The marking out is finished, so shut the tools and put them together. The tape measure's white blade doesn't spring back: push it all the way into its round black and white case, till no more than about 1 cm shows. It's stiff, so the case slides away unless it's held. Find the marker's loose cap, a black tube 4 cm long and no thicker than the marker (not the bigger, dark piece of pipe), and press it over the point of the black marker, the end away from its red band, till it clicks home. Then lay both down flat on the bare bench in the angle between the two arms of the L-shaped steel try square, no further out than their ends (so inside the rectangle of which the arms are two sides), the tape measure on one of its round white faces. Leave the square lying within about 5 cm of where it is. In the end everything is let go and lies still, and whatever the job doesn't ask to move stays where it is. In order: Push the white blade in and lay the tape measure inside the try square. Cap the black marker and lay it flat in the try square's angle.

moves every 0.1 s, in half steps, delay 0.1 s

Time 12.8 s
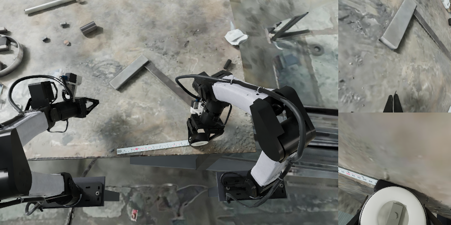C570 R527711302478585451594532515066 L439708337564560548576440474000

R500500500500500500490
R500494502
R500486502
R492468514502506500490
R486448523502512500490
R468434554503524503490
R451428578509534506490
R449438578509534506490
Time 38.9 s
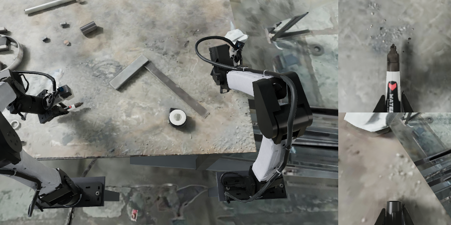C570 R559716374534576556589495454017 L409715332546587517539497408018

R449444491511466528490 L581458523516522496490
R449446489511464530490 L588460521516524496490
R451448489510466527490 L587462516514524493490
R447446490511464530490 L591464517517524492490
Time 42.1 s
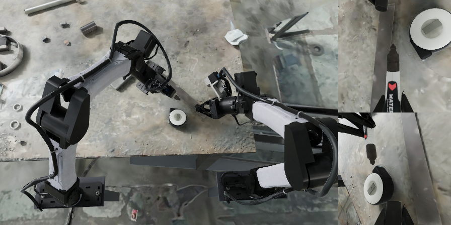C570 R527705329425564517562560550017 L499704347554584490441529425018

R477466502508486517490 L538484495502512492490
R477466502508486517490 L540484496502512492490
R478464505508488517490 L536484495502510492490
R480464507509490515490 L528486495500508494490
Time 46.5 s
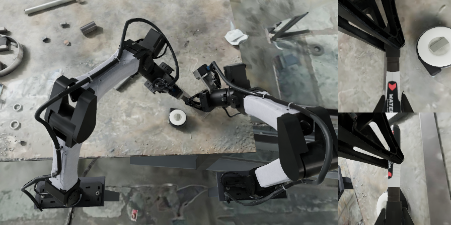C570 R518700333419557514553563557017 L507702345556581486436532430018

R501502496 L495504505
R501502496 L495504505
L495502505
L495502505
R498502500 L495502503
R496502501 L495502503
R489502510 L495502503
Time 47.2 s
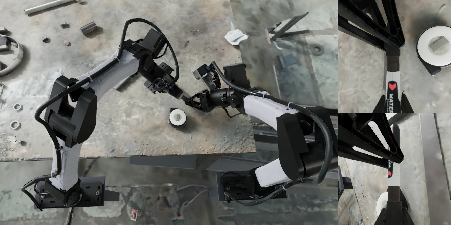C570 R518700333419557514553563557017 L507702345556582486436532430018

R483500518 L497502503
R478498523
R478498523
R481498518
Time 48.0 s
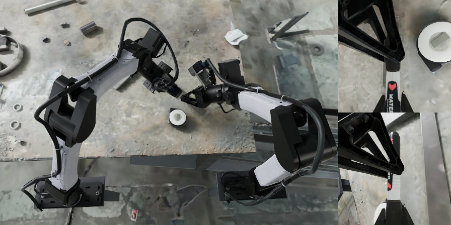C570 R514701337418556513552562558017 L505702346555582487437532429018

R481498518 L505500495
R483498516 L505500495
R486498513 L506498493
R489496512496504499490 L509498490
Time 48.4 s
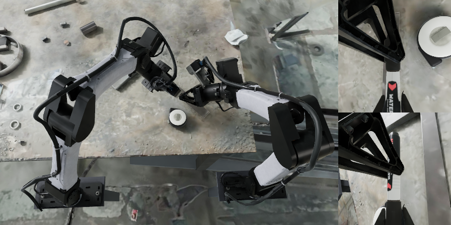C570 R513701338418556513552562559017 L504703348555583488437532429018

R489496512496504499490 L509498490
R489496512496504499490 L508498492
R489496510496504499490 L508498492
R492496508496506499490 L509498490
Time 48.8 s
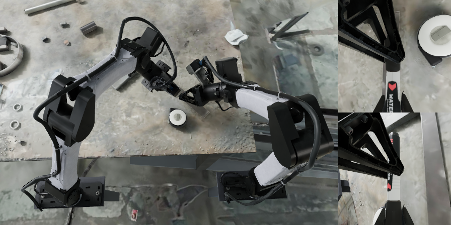C570 R512701339418556513551562559017 L504703348555583489437532429018

R492496506496504499490 L511498490
R495498505 L508498492
R494496507 L508498492
R495498505 L508498492
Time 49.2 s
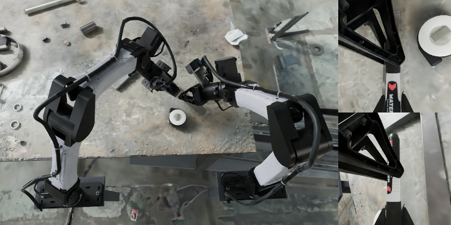C570 R512701339418556513552563558017 L504703348555583489437532429018

R495496505 L508498492
R495496505 L509498490
R495496505 L509498490
R495496505 L508498492
R495496505 L509498490
R495496505 L509498490
R497496505 L508498492
R497496503 L509498490
R500496502 L509498490
R505496495 L509498490
R510496492 L509498490
R513496491 L508498492
R516496486 L508498492
R521496483 L508498492
R524496479 L506498493
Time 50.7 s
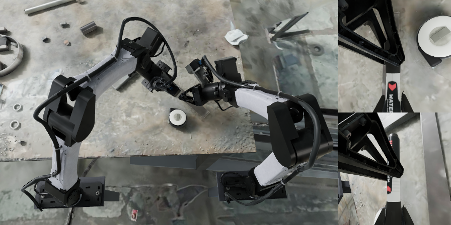C570 R512701339418556512552563557017 L504703347555583488437532429018

R524498479 L505500495
R519498482 L500498498
R515498483 L498500501
R514498485
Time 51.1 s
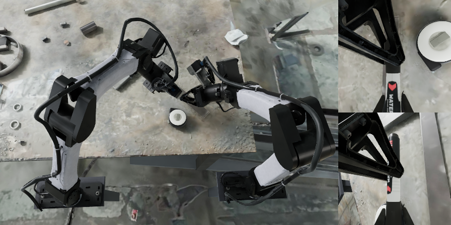C570 R513701338419557512553564556017 L505703346555582487437531429018

R514498485
R514498485 L497500503
R514498485 L497500503
R511500488 L495500505
R508500494 L491500510
R505500495 L489500512
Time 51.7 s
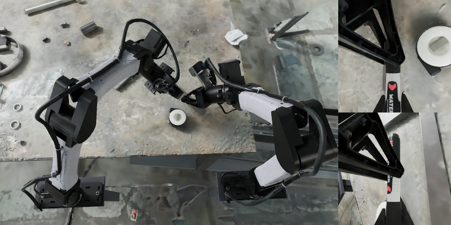C570 R515701336419557513553564556017 L507702345556582486436532430018

R503500497 L489500512
R503500497 L489500512
L491500510
L492500508
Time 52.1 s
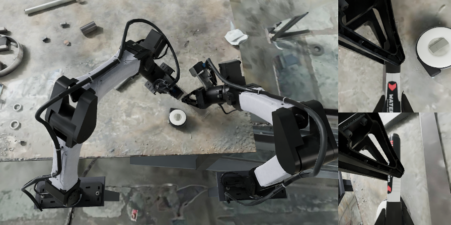C570 R515701336419557513553564556017 L507702345556582486436532430018

R502502499502498499527 L492500508
R502502499502500499527 L492502508
R500502498500500500517 L492500508
R495504497 L495500505
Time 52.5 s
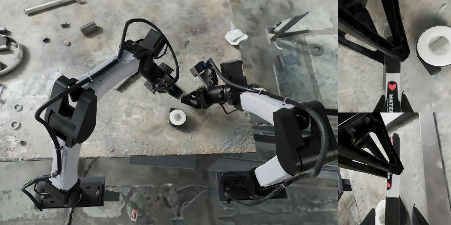C570 R516700336419556514553562558042 L506702345556582486436532430018

R494502499 L500500502
R494502499
R496502499
hold
R504498499
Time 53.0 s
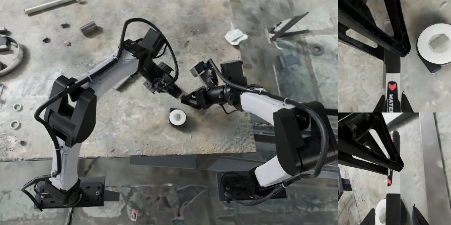C570 R516700336419556514553562558042 L506703346556582487437532430018

R509496498
R526484494 L495502503498500501490
R541470494 L489504503495498503490
R551456501508498502500 L465514514487492509490
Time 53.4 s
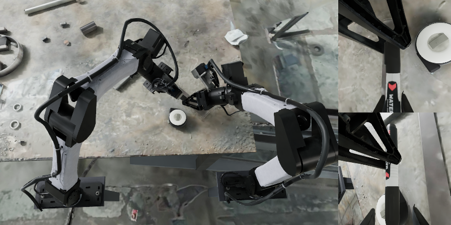C570 R518701334419558511554565553042 L505703345555582486436530429018

R548448504514496503500 L446522523482486514490
R543446509518494503500 L431532534479484517490
R538444514522494504500 L429536535477484519490
R528452518522494504500 L447528530484488514490
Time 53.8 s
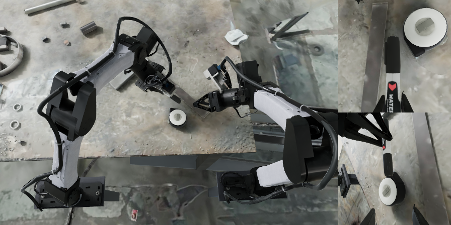C570 R527697331420559510555567549042 L496707347548585478439514422018

R527456515520494503500 L458528526489490510490
R524460512516494502500 L466526520492492508490
R523460514518494503500 L469526517492494508490
R520460518518494503500 L471526515492494506490
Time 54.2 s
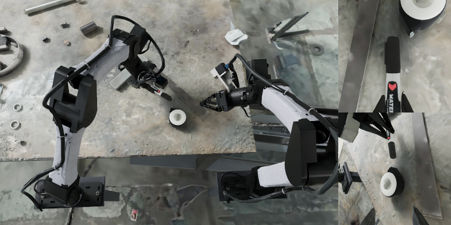C570 R532694330419558510555567551042 L488712350544586473443503418018

R514466516516496502500 L482518514497496505490
R513466516516496502500 L489516512
R515466514514496502500 L493514511
R517466515514498502500 L494518509500498500490
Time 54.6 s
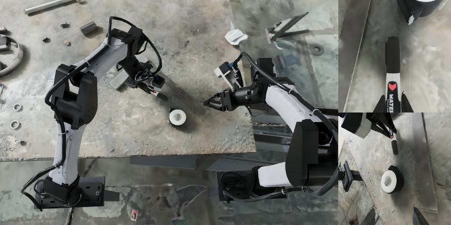C570 R534692330419558510554566552042 L485715351541586471445499416018

R516466517516498502500 L492522508
R515468512514498502500 L490524506498498501490
R517466513514496503500 L490526506
R513468516514496502500 L493524504
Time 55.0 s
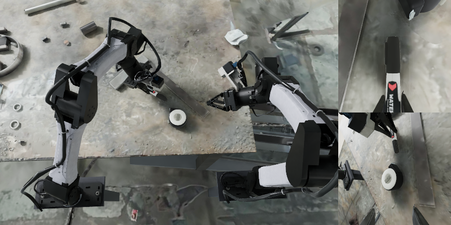C570 R537690329419558511554566552042 L484716351541586471446497416018

R508472518514496502500 L495518505
R504478516512498501500 L495514503
R502480515510498502500 L495512503
R503480513510498502500 L495512503
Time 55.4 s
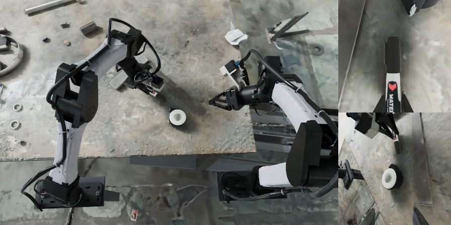C570 R538689330419558511554565554042 L484718351541586471446497416018

R503480513508498502500 L496512501
R501484511508500502500 L496512499
R500490508 L499508498
R501496502 L499506498
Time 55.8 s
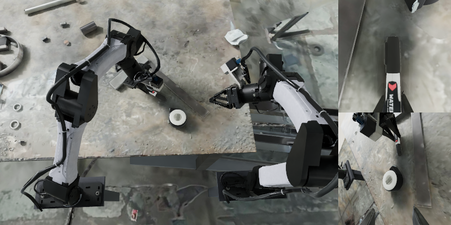C570 R538687331418557512553564556042 L483718352541587471446498416018

R501496502 L499506498
L499506498
L499506498
L499506498
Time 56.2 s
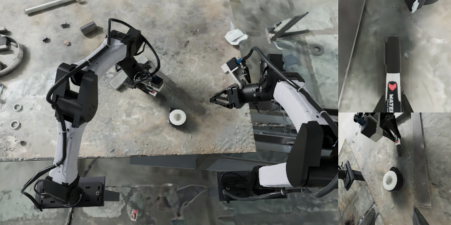C570 R538687331418556513553564556042 L483718352541587471446498416018

L499504498
L499504498
L499504498
L499504498
L499504498
L499504498498500501527
L499504498498500501527
L500504498498500501517
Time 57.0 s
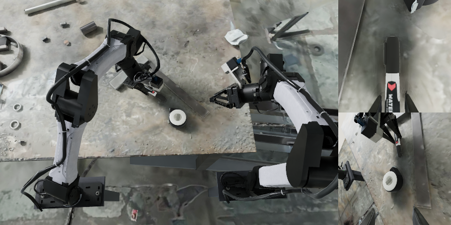C570 R538687331418556513553563557042 L483718352541586471446497416034

L502504500
L502504500
L501504502
L501494502
L501484502
L500456506
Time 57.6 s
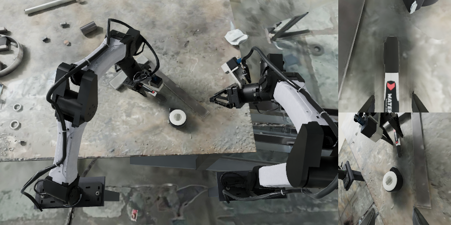C570 R538687331418556513553563557042 L483718351542586470446497416043

L496428507
L491394520509500498500
L489366534514500493500
L488376538517500492500
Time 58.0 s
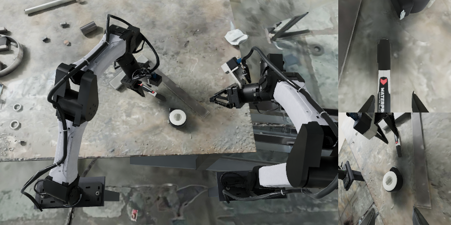C570 R538687331418556513553563557042 L481712350538586465446489416043

L489398536517500492500
L495436521512502493500
L501458513510502494500
L504468509508502494500
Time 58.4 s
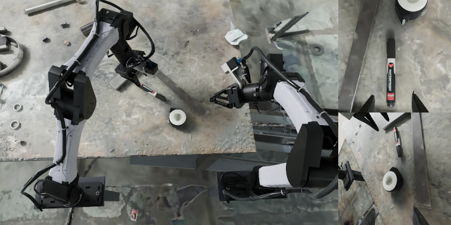C570 R538687331418556513553563557042 L479701354539586468446493416043

L504466507508500494500
L504464509510500494500
L504462507510500494500
L504462507510500494500
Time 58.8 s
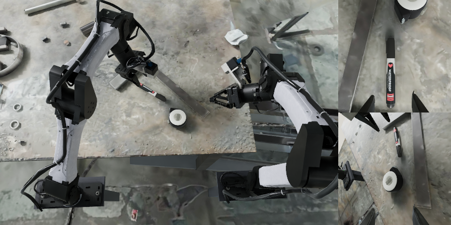C570 R538687331418556513553563557042 L479701354539586468446493416043

L503466505507500496500
L503470503507500496500
L503474503505500495500
L502478500505500497500
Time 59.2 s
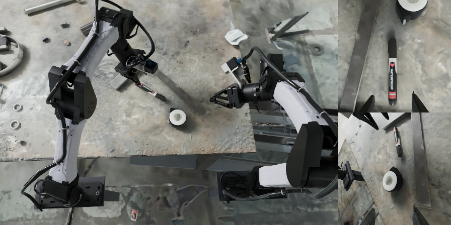C570 R538687331418556513553563557042 L479700355539586469446495416043

L502482500
L502486500
L502494500
hold
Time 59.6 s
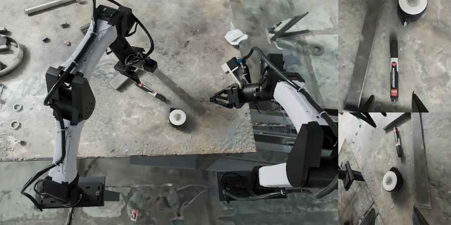C570 R538687331418556513553563557042 L479697355541587471446497416043

L500504498
L500504498
L500504498
L500504498
